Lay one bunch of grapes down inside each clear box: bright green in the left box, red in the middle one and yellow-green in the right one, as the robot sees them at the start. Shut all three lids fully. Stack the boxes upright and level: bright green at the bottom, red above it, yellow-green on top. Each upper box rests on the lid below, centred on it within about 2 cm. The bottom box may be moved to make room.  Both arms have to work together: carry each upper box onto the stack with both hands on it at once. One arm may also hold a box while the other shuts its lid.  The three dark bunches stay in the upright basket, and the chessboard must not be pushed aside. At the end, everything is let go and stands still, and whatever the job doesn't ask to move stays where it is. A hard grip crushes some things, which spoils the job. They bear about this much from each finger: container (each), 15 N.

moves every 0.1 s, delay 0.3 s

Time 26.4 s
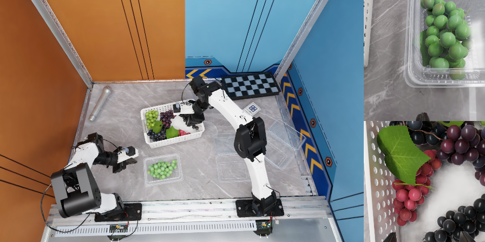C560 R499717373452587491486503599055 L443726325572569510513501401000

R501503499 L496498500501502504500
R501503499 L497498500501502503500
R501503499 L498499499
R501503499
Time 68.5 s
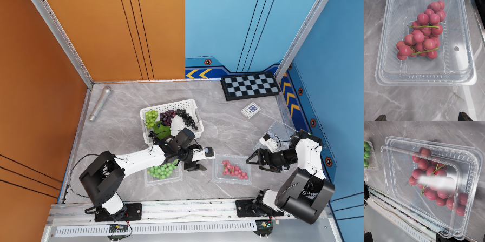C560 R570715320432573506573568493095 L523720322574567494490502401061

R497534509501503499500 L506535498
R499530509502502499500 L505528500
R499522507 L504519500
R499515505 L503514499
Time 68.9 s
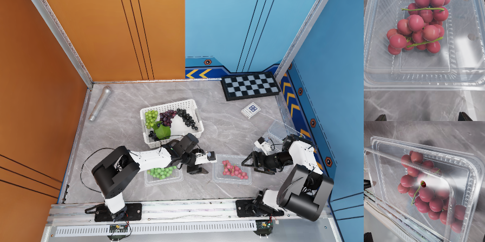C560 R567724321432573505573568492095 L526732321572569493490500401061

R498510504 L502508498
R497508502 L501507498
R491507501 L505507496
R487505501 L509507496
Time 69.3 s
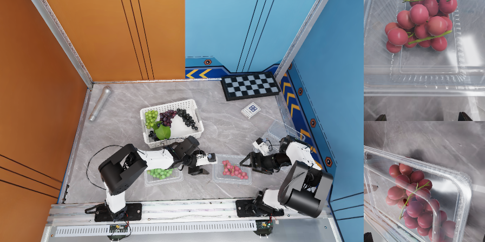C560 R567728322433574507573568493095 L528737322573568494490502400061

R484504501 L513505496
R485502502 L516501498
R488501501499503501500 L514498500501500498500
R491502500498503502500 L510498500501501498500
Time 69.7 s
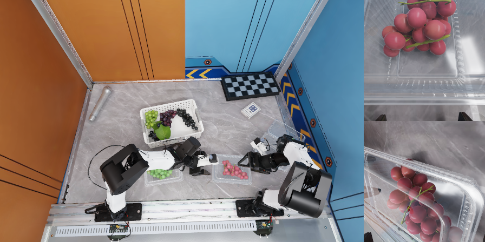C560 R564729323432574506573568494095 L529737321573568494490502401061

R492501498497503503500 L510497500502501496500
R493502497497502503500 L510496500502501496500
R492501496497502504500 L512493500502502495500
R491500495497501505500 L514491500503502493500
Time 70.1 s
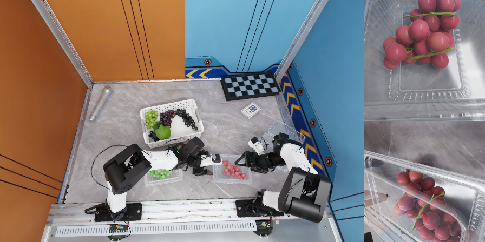C560 R562728323433574507574567494096 L532737321573568494490502401061

R490499494497501506500 L517489501504502492500
R489499494497501506500 L518487501504503491500
R489499494497501506500 L518487501504503491500
R489499494497501506500 L518486501504503491500
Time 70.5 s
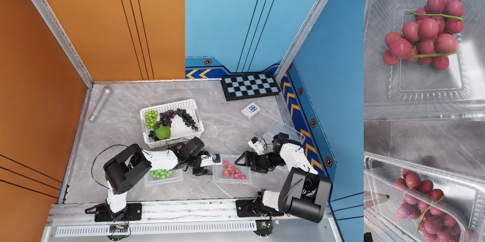C560 R561728323433574507574567493096 L532737321573568494490502401061

R489499494497501506500 L518486500504503491500
R489499494497501506500 L518486500504503491500
R489499494497501506500 L518486501504503491500
R490499494497501506500 L518486501504503491500
R490499494497501506500 L518486501504503491500
R490499494497500506500 L518486501504503491500
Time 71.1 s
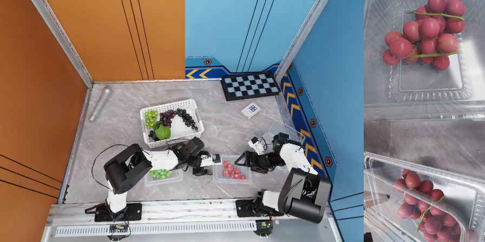C560 R561728323434574508574567493096 L532737321573568494490502401061

R490499494497500506500 L518485500504503491500
R490499494497501506500 L517485501504502491500
R490499494497501506500 L517484501504502491500
R490499494497501506500 L517484501504503491500
R487489494495502507500 L516470498503503492500
R485480494493503507500 L515455495503503494500
R480467499491505508500 L508446495502504495500
R476457505491506508500 L502438496502504494500
R470453514494506508500 L495437498504504491500
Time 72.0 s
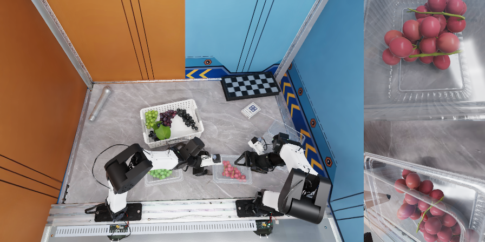C560 R561728323434575508574567492096 L532738321572569493490501401061

R465454520497506507500 L490441499504505489500
R456459523501505508500 L481450498505505489500
R448463524503504508500 L474457494505506489500
R442466523504502509500 L468464489503506489500
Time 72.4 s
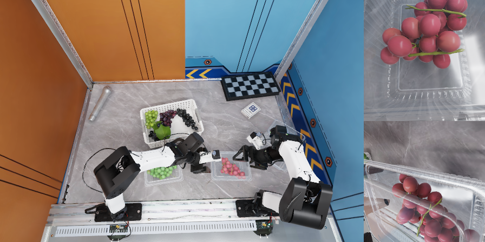C560 R557718326435576506575565489096 L528727322570572495493499400061

R440466524505501510500 L466468487502506489500
R438465526507500510500 L465472487502506489500
R435464528508499511500 L464475486502507490500
R432466529509498511500 L461479483501507491500
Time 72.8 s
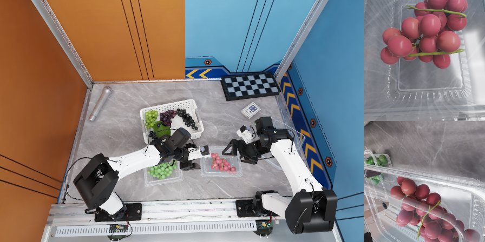C560 R544710328436577505576564490096 L515719323570572499497501400061

R428468531510497512500 L459482479501507491500
R426472527511496513500 L457487476500507492500
R424473524512495513500 L456490474500508492500
R423475521513495513500 L455493471499509492500
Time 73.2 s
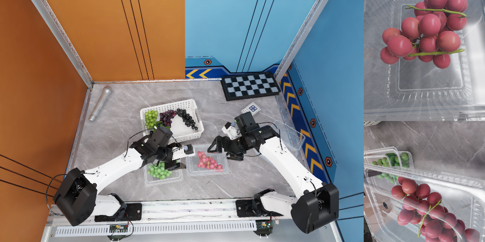C560 R528705329436577501577564493096 L499714322570571503501503400061

R422475520513495513500 L454496469498509492500
R422477518512495513500 L455497466498509492500
R422478518512495513500 L456498464497509492500
R423479516511495513500 L458498467497507491500
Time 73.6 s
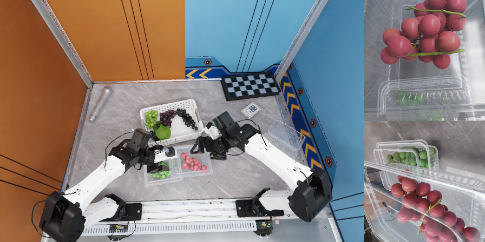C560 R510704327435576495576565498096 L481713320570571507505504400061

R424479515511495512500 L460497469497504491500
R434480514511496512500 L469497480496499491500
R443480513511496512500 L478497491497495491500
R459482514510498512500 L493495493497498491500
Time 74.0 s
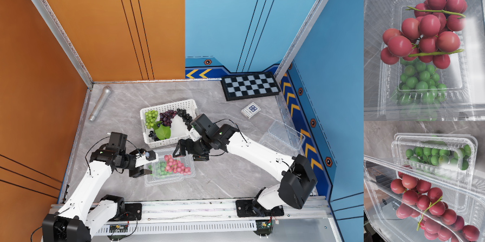C560 R492704324435575488575566504096 L464713316570571510508506400061

R468483515509499511500 L503494492498500491500
R474483514509500511500 L509492491498502491500
R475483514509500511500 L510491492498502491500
R476483514509500511500 L510491491497501491500
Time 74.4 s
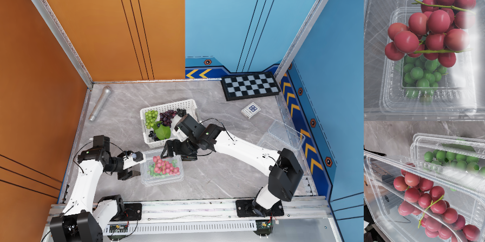C560 R481703323434574487574567509096 L453714316569571514515505401061

R476483514509500510500 L510491492497501490500
R476483514508500510500 L510492493497500491500
R478484513508500510500 L510492494498500491500
R479484512508499511500 L511492494498501491500
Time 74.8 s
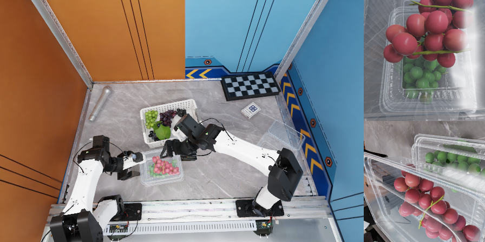C560 R481703323434574487574567509096 L453714316569571513514506401061

R479483512508499511500 L511492494498501491500
R479483511508499511500 L511492494498501491500
R479492513508499511500 L511497495498501491500
R480501514508499511500 L512502496498501491500
R480508515508499511500 L512506497498501491500
R480514515508499511500 L513510497498501491500
R480511515508499511500 L513509497499501491500
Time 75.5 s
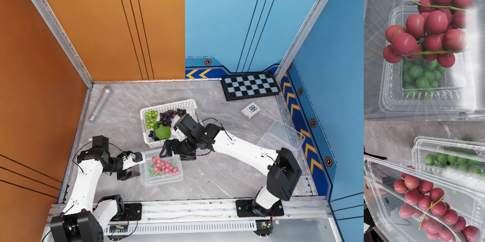C560 R480703324434574488574567509096 L453714316569571514514505401061

R480504515509499512500 L512507497499501491500
R479498515509499513500 L512505497499501491500
R480498515509499512500 L512505496499501491500
R484501512508499509500 L510505496498501492500
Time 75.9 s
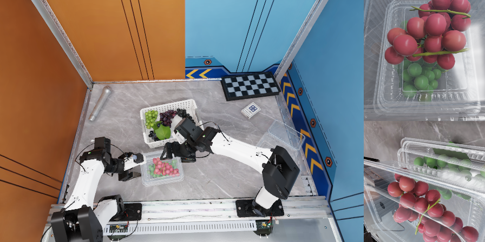C560 R481711324435575487575566508096 L453718316569571513514504401061

R489505509506500507500 L508504496498501493500
R494508507505501504500 L506503496498500494500
R498511504503502501500 L504502497498500495500
R506505506503502501500 L497501495498501495500
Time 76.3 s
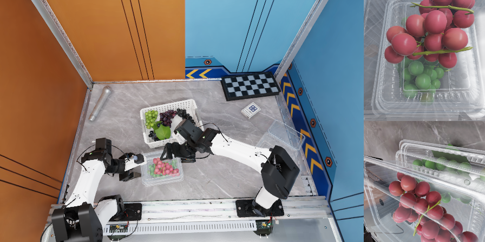C560 R480712324435575488574566509096 L453721316569571513514504401061

R513502507503501501500 L491501494498501495500
R524496509503501501500 L484496496499502497500
R533489511504501501500 L480491496499504500500
R549479514505502500500 L482476505498505503500
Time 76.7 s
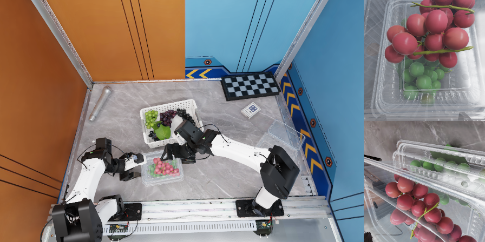C560 R481714323434574488574567508096 L453721317571569513514503401061

R560476513504501499500 L486466510497506505500
R575484508503500498500 L490468509495505506500
R584495503502499497500 L492477502492504506500
R591508496501498496500 L496494490490503505500
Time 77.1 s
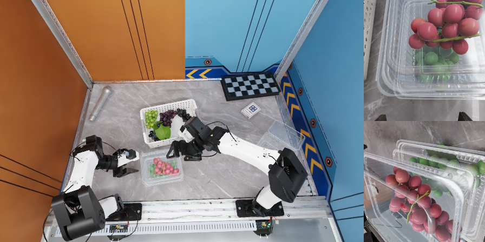C560 R489709326432573489572569508096 L446716322572568515515507401061

R592514492500497496500 L498503486490502504500
R591516489500495497500 L498507484491501503500
R590515487500494498500 L498507486492501503500
R588515484501491497500 L498507488493501503500
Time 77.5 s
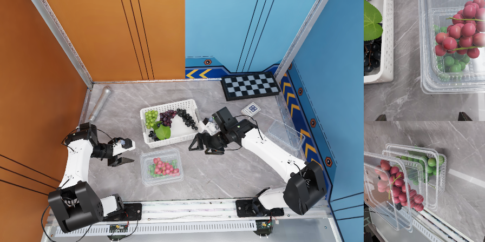C560 R513704332431573493572569506096 L444706327570570515512509401061

R585515482502489497500 L497507489494501503500
R582518484504484493495 L498506490495501502500
R582518490508480490495 L499505493496501502500
R581518496514475484492 L500504495
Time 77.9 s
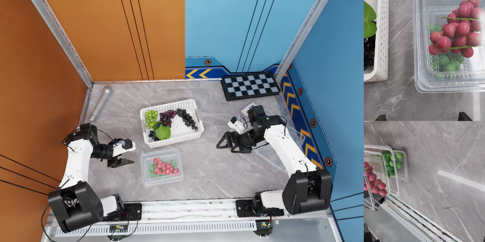C560 R542707335432574497573568505096 L444707326570571512512506401061

R581520499517471479494 L500503497
R576522501519468474491 L501502498
R573523505520466471492
R570525510522466469491
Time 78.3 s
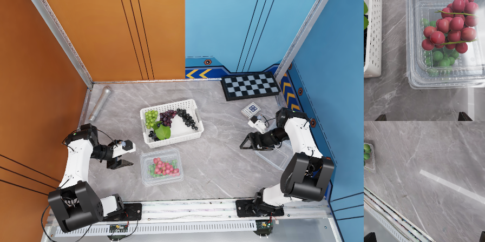C560 R567711338439579499577560520088 L443707324568573509511503401061

R569525515524466468492
R560523514520471472491
R550521510516476475494
R534515502509484483500
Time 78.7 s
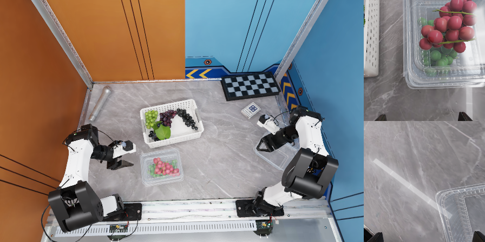C560 R586716342459591506578532554076 L443708324568573509511502401061

R522510497504491488500
R515506494501496492500
R511506491499499494500
R509505489498500496500
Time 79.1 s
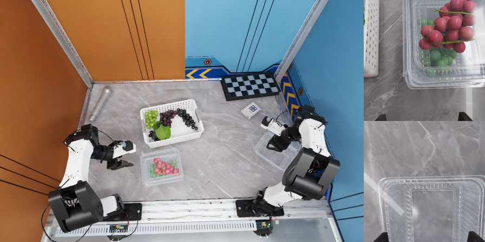C560 R598721348474595516568507573069 L443708323568573508511502401061

R508505488497500496500
R507503490497501497500
R504502493498500498500
R502501495
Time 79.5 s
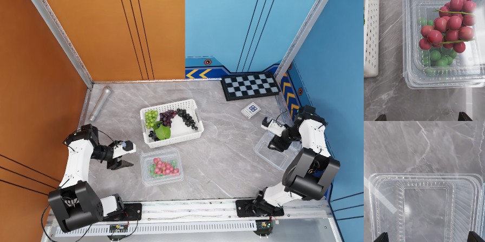C560 R599722348477596517566503575069 L443708323568573508511502401061

R500501497
hold
hold
hold
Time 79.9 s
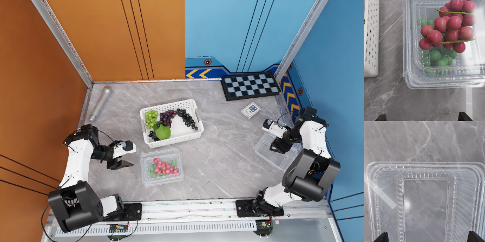C560 R601723346479597515566502575069 L444708323568573508510502401061

R497511503
R494522505
R491535508
R490542512500501500500
R491543515
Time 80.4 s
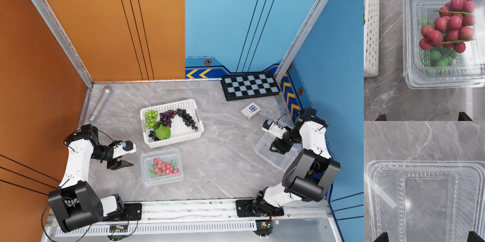C560 R601724345479597515566503575069 L443708324568573509510502401061

R494541515
R494532518502503499508
R492526520502502499508
R480517513502500499506
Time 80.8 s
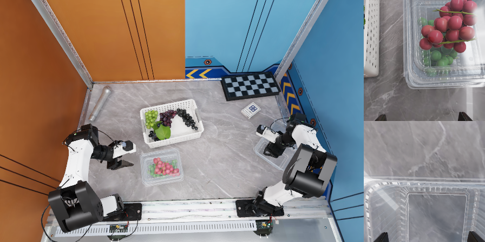C560 R597736345478597513565505576069 L443708324568573509511502401061

R470511505501497500500
R461507493500495500500
R459501488501494500500
R458498487502495500500
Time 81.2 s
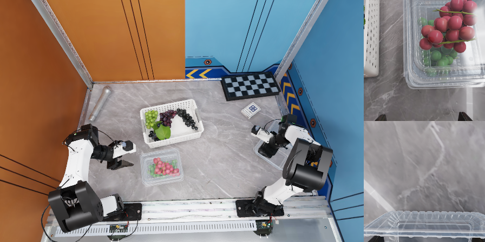C560 R593743348479597514564503576077 L443708324568573509510502401061

R458499486501495500500
R458500488501495500500 L508495502500507501500
R459500490501496500500 L516489504501515504500
R459500492501497500500 L527480508502526508500
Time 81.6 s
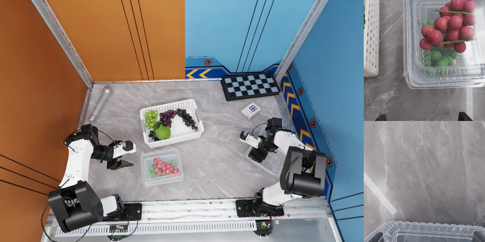C560 R580744342478597512557503582077 L443708324568573509510502401061

R460500494500497500500 L533474510503534511500
R459500495500498501500 L541475511502536513500
R460500496500499501500 L545479511501535515500
R463500497501500501500 L550488515500524513500
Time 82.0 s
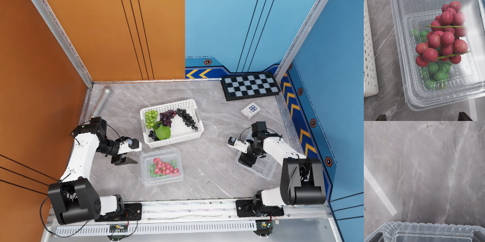C560 R566744337477597510548503587077 L451704326567574497491504400061

R467500498501500500500 L552495519499514510500
R480500501 L553503523498504508500
R490500503501503500500 L555506528499499507500
R501491503501504500495 L560508527501495506500
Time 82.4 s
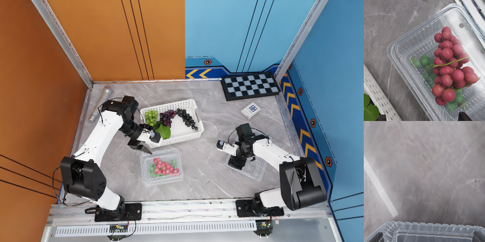C560 R553744334476597508542503591077 L470697332555580477454506411061

R507483501501504500495 L563509525502494506500
R517467502501504501491 L566512516503492507500
R525455504501503500491 L567515511504490507500
R535451507503503503491 L567519505505489508495
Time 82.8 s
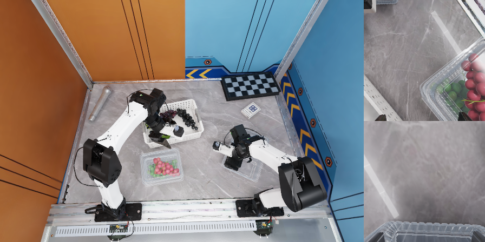C560 R550743333477597508543503590074 L490699338550582471449501414061

R541455504503502506491 L567519503506488508495
R551475499507506514491 L568520504507487508500
R554491499513508520491 L569520504508486508500
R555504502519510526491 L569520504508486506500
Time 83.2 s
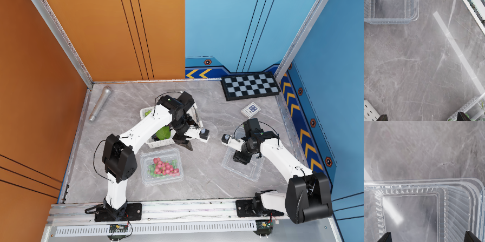C560 R561730337477596515550498586061 L513704336545585472451497413058

R551509507524509528491 L569520504509486504500
R550507515529508528491 L567520504510486501495
R550505520532508527491 L566519504510486499495
R539501520530506521491 L554515507510487497500
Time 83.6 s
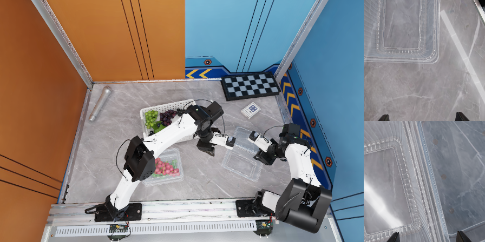C560 R583728336466589530568502573048 L536710332541588477456497410056

R532495521527504515491 L544510510510489495500
R518489520521501507491 L525505513508491496500
R508488516515499504491 L516498517507492496500
R502490511510499503491 L510496519506493496500
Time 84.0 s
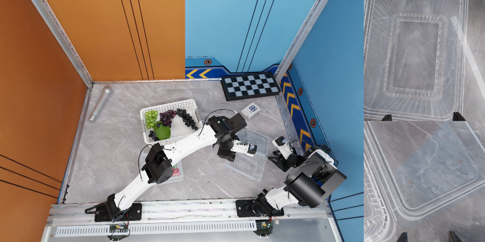C560 R600732338451569553578509561034 L555717328542589485462502408052

R500492508506499503491 L508496518506495496500
R501494507505500503491 L507497517506496497500
R501495507504500503491 L505498516506496498500
R501496505503500503493 L504499514505497498500
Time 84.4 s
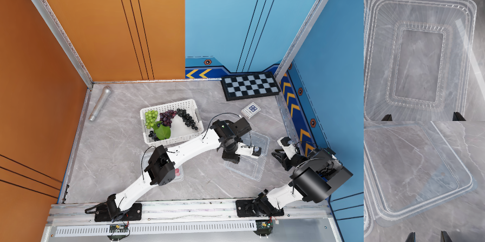C560 R603731341449561560578503563021 L559718327544589487465504406052

R501498503501500502495 L503499511503497498500
R500499501500500501495 L502499507
R499500500500500501495 L501500503
hold
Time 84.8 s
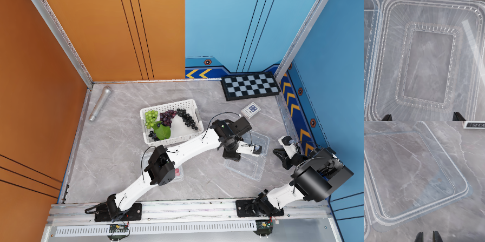C560 R603729343448558562578502563007 L560718330545589492468508406052

L499501498
L499501498
L500501498
R499500499499500500506 L499501498
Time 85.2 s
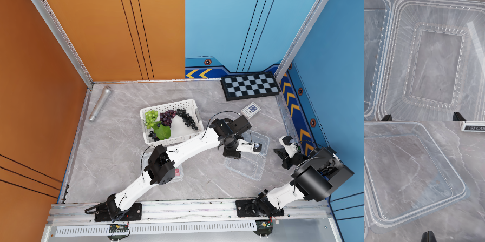C560 R603729343447557563578502563000 L560718332547588494469510405052

L499501498
L499501498
L499501498
L499501498
L500501498
hold
L501498499
L501498499
L501498499
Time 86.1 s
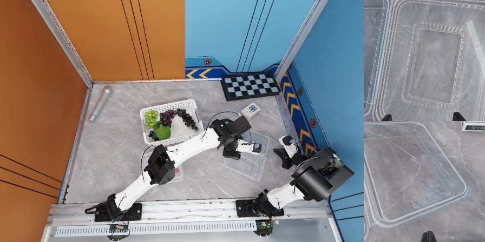C560 R603729343447557563578503563000 L560718332546589494469509405052

L501498499
L507508495500501500506
L514518493500501501506
L520530491499500502514
L524539488499500503510
L519539488498500504505
L513538491499499503500
L508538495500498502500
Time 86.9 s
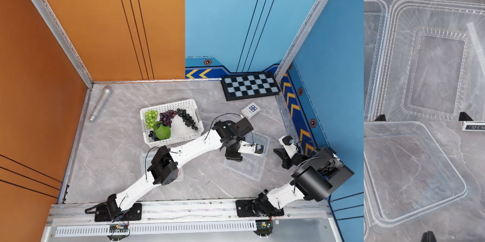C560 R603729343447557563578503563000 L564723331546589493469509405065

R499511504 L503536499500498503500
R498522507500499501500 L503531504501498503500
R496533509 L503525508
R494540509 L500527507
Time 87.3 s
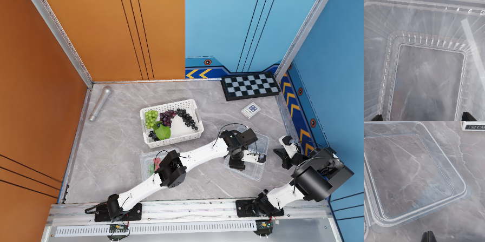C560 R603729343448558563578502563000 L568737326541590489467504406067

R490531511 L498521506
R487520513 L496519505
R486510515502500497500 L495519505502499503500
R487505515502501498500 L493519504502499504500
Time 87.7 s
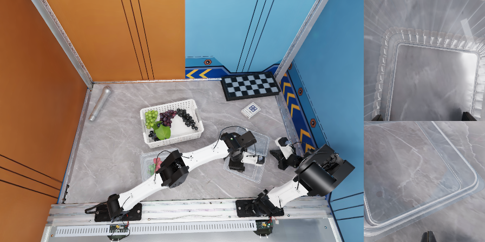C560 R601737344446558561577506563000 L569742326542590489468503405067

R495500512503501497500 L492520503502499505500
R499499509503501498500 L491520502502499506500
R501494509 L490520502502499506500
R500490510 L489520503502499507500
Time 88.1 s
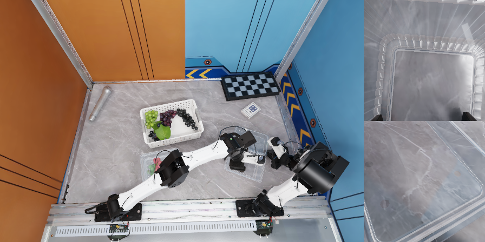C560 R596741347446559560577505564000 L571742327545588489468504405067

R498484515 L489520503502499507500
R498480520 L489520503502499507500
R495475525 L489520502502499507500
R493473528 L489520502502499507500
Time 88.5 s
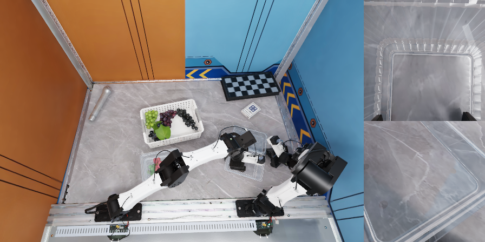C560 R595740348447559561578505563000 L571742327546588489468505405067

R493466522500500500500 L488520502502499507500
R495461516498500499500 L488520502501499507500
R495457505494499497500 L488520502501500507500
R492458497491498495500 L488520501501500507500
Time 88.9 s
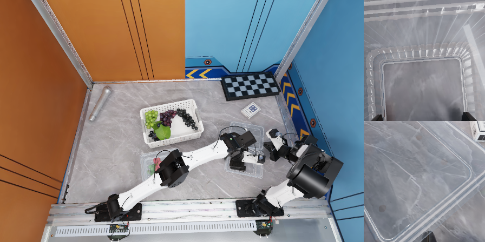C560 R593733355447559561577502564000 L571742327546588490469505405067

R492472493491498497500 L488520500501500507500
R490481487490498498500 L489520500501500507500
R489487484490498498500 L488520500501500507500
R488485485491497497500 L488520501501500507500
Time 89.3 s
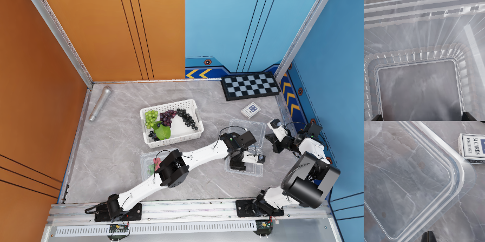C560 R593720358451564559577499564000 L571742327546588490469505405067

R489484488494497497500 L488520501501500507500
R489486490495497499500 L488520500501500507500
R491489492497497500500 L488520500501500507500
R492490494498497500500 L488520500501500507500
